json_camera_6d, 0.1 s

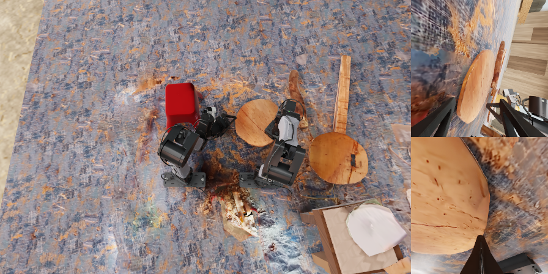R 328 4 1101, 6 30 95, 75 62 -24, 0. L 125 -73 1132, 80 -32 50, 31 -50 -81, 70. Camera 1122, -7 -29 -96
{"right": {"position": [0.328, 0.004, 1.101], "rotation": [0.661, -0.726, 0.189, 0.748, 0.617, -0.245], "gripper": 0.000}, "left": {"position": [0.125, -0.073, 1.132], "rotation": [-0.512, -0.806, 0.296, 0.311, -0.495, -0.811], "gripper": 0.070}}

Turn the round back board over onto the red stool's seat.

{"right": {"position": [0.331, 0.007, 1.110], "rotation": [0.655, -0.734, 0.180, 0.753, 0.613, -0.240], "gripper": 0.000}, "left": {"position": [0.129, -0.075, 1.133], "rotation": [-0.514, -0.809, 0.286, 0.308, -0.485, -0.818], "gripper": 0.070}}
